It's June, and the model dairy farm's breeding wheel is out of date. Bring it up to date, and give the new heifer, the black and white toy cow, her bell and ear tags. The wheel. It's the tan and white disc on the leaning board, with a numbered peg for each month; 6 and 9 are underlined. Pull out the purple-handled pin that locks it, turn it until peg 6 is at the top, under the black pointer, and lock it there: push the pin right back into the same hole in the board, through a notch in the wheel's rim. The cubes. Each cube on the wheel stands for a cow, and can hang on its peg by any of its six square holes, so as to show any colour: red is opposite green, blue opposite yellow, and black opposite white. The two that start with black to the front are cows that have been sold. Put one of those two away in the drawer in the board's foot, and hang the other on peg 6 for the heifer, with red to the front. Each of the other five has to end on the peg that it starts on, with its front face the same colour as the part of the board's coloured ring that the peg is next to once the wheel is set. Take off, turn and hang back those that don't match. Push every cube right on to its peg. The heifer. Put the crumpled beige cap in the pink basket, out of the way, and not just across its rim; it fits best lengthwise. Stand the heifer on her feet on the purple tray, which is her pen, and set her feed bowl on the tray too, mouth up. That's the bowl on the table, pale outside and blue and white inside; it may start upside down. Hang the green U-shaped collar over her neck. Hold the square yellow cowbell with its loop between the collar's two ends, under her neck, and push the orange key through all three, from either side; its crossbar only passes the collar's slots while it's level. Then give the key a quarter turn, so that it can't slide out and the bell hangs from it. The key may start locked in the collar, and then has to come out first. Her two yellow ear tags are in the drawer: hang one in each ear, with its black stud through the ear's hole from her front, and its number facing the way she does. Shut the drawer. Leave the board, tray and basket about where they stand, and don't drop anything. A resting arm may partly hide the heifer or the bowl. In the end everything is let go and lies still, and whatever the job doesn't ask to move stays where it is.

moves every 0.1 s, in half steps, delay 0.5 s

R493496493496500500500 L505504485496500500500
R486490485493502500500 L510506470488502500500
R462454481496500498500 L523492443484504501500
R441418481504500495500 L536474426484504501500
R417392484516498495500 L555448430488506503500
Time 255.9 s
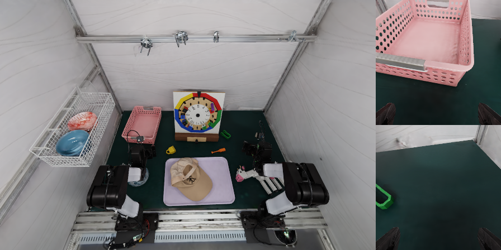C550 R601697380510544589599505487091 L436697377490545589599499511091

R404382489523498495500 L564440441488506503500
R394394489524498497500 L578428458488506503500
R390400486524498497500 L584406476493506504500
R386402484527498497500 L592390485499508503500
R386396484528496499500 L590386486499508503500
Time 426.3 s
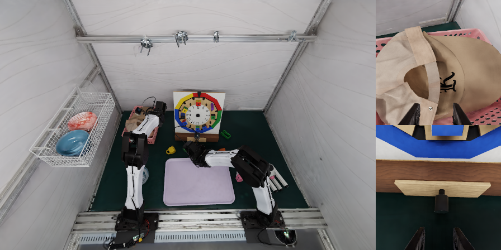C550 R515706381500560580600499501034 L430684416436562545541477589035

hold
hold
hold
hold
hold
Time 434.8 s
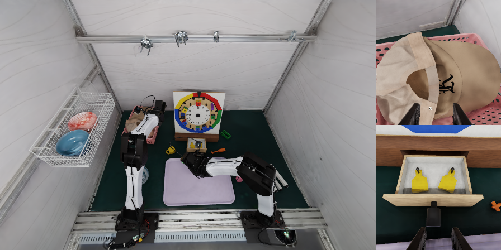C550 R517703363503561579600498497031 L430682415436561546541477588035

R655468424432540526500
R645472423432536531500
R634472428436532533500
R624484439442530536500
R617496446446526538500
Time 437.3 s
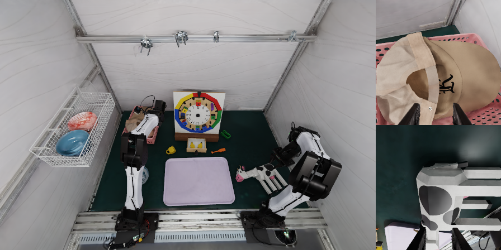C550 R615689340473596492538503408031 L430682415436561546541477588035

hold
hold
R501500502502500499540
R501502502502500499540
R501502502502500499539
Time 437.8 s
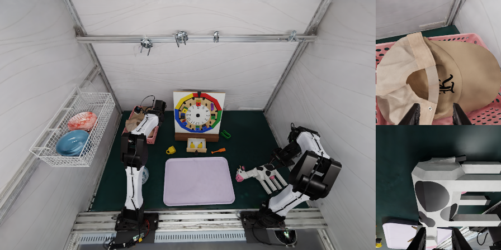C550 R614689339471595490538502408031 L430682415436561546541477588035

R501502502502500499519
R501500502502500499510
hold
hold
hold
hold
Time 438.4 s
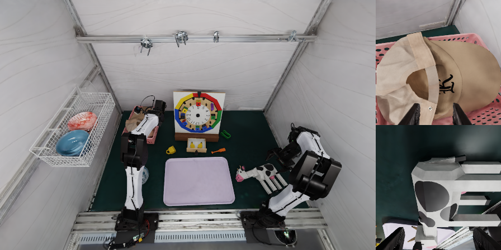C550 R614689339471595490538502408085 L430682415436561546541477588035

hold
R500510504
R501520509503500498500
R497530507
R495534503503502501500
R492532503
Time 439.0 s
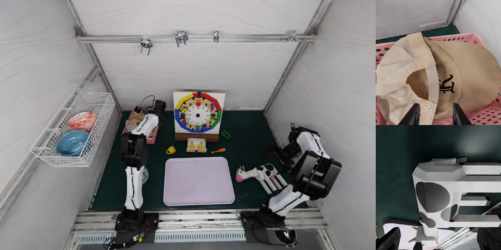C550 R615689339471595490538502408090 L430682415436561546541477588035

R493526504
R493518504
R493516500
R490516495497500502500
R488516489493502504500
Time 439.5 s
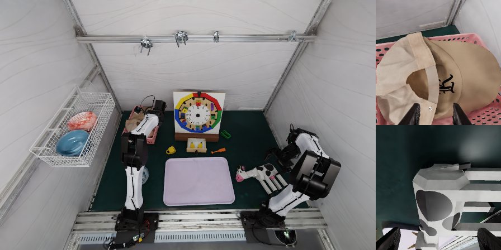C550 R615693340472596492538504408090 L430682415436561546541477588035

R488514489493502504500
R490512492495502503500
R491510494
R492508495
R492506495
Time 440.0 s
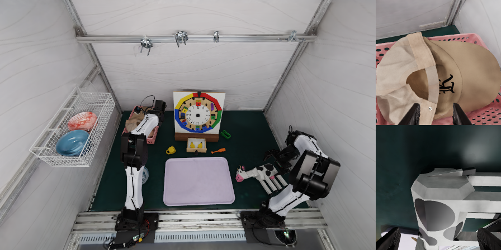C550 R614696340472596493538504408090 L430682415436561546541477588035

R491506496
R491506496
R493506497
R496504498
R497502499
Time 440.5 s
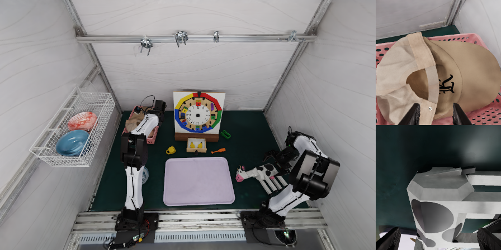C550 R614696339471595492538504407090 L430682415436561546541477588035

hold
hold
hold
hold
hold
R498504501
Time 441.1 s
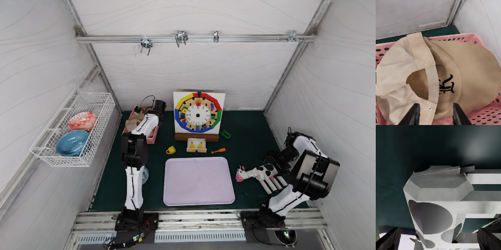C550 R613697339470595491537503407090 L430682415436561546541477588035

R499508503
R498516504502500499500
R498522504
R495526503
R496524505
R499520506
R499516506
R498516504
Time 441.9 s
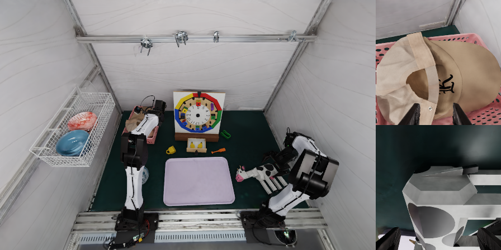C550 R613698339470595491537502407090 L430682415436561546541477588035

R496518500
R496514498
R496510498500500500500
R499504498
R500502500
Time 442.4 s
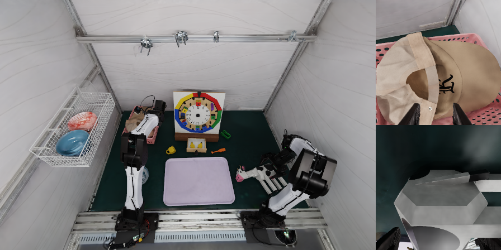C550 R612702338470595491537503407090 L430682415436561546541477588035

hold
hold
hold
R501500502502500499464
R501500502502500499464
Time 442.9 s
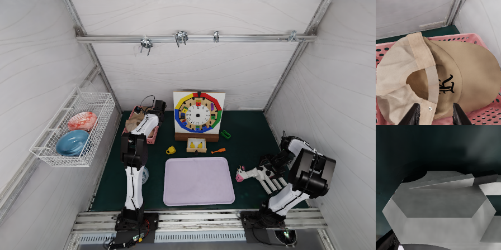C550 R610705338470595490537502407090 L430682415436561546541477588035

R501500502502500499481
R501500502502500499486
R501500502502500499486
R501500502502500499486
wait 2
R499490494498500501490
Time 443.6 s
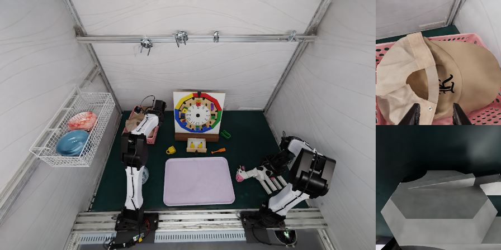C550 R610705338470595490537502407069 L430682415436561546541477588035

R495482489497500502490
R491454489
R485428491498502501490
R462408503515502498490
R439400519532504494490
R397406524551502499490
R366420523561500504490
R342428519569494516490
R335424527574492524490
R332414537577486539490
R329406543578480550490
R326396545578472564490
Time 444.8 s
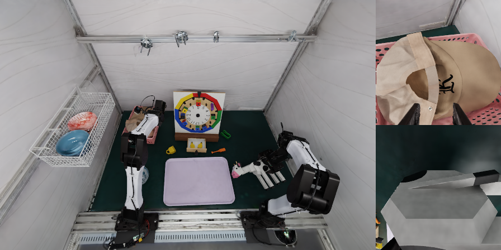C550 R596690340475596512542522412069 L430682415436561546541477588035

R319388542578464572490
R320386537577456577490
R322382531578450579490
R336384525575450578490
R345382517571448576490
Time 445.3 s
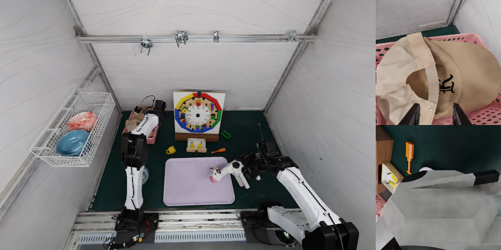C550 R563681337453578541547562437069 L430682415436561546541477588035

R355384510567448574490
R358386504566444572490
R364394498562442570490
R370402492560442569490
R376416490553442561490
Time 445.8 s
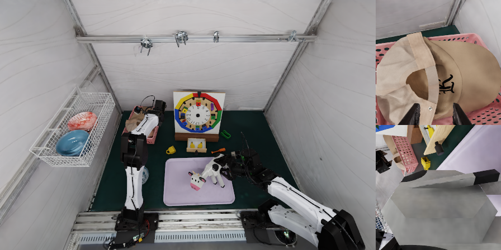C550 R534681336419545537534588466069 L430682415436561546541477588035

R383428491544446555490
R412444499533460541490
R435460505522474528490
R464458506518486522490
R480456506516492518490
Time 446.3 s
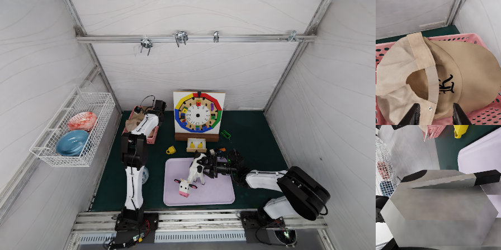C550 R513681335403519517516598487069 L430682415436561546541477588035

R487456506517496515490
R489456505517496515490
R489456505517496515490
R490458506517496515490
R490458506517498515490
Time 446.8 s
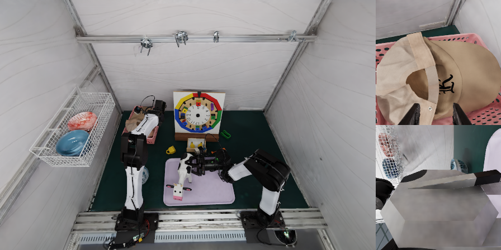C550 R500682335400505498505600495069 L430682415436561546541477588035

R492462505516500514490
R495470503513500509490
R499482503508500505490
R501490502
R501494502
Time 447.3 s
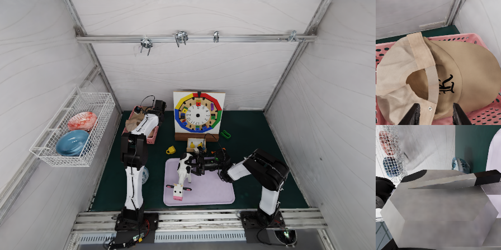C550 R499681335400503497504600496069 L430682415436561546541477588035

R501494502
R501496502
R502496503
R501496502
R501496502
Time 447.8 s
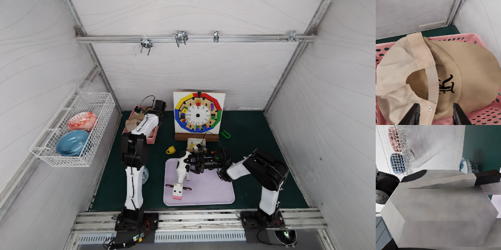C550 R498678335400499496499600500069 L430682415436561546541477588035

R501496502
R501496502
hold
hold
hold
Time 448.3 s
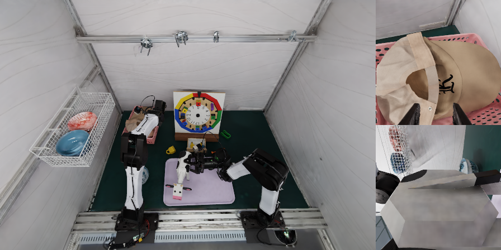C550 R498678335400499496499600501069 L430682415436561546541477588035

R501504502
hold
R501506502500500500490
R503510501502498503490
R502520499
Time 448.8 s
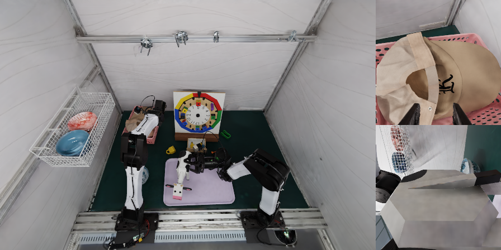C550 R498677335400499496498600502069 L430682415436561546541477588035

R501530497502496503490
R502538499
R502538499
R502530499
R503528501
R503528501499498498490
R503530501
R503530501495498496490
R504530502
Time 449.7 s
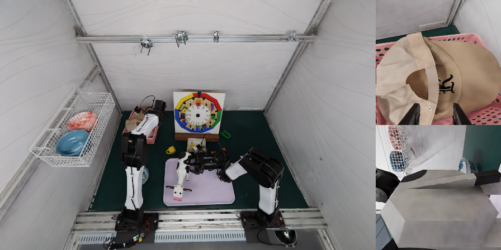C550 R498680335400498495497600503069 L430682415436561546541477588035

R504524502
R504522502
R504520502
R503522501
R503520501
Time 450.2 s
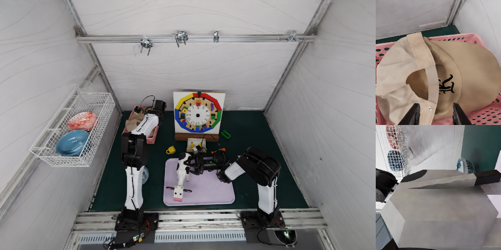C550 R498682335400498494498600503069 L430682415436561546541477588035

R503518501
R503512501
R501512502
R501510502
R501510502
R501510502
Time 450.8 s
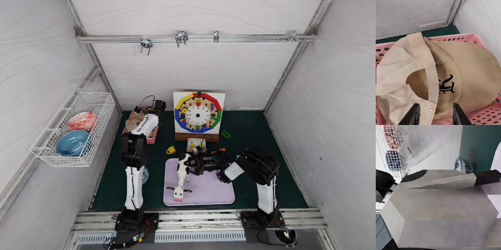C550 R498684335400498494498600503069 L430682415436561546541477588035

R501510502
R501510502
R500510500
R500510500
R500510500
R500510500
R500510500496500498522
R500510500496500498522
R500508500496500498517
hold
R502490499
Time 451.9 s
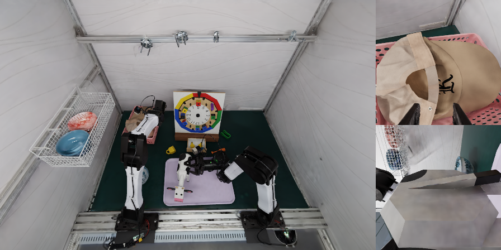C550 R498684335400498493497600503069 L430682415436561546541477588035

R502490499
R502488499
R502488499
R503486498
R506484499
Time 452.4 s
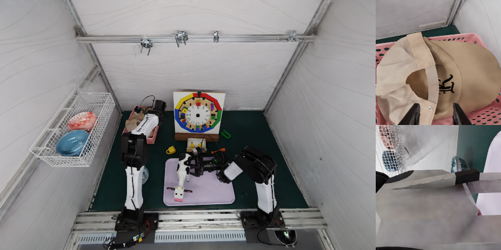C550 R498686335400500493500600500090 L430682415436561546541477588035

R506486499
R508490497
R506496494
R504498495
R503498493
R503496493
R503496493
R501498494
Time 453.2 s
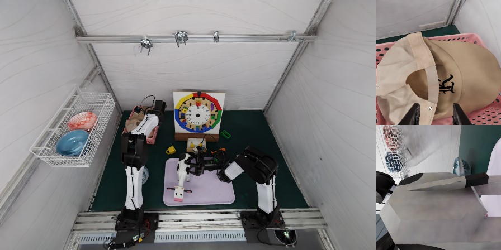C550 R499684336400499494498600501090 L430682415436561546541477588035

R501500497
hold
hold
R508500495503498501500
R517498494503496501500
R536498494504496502500
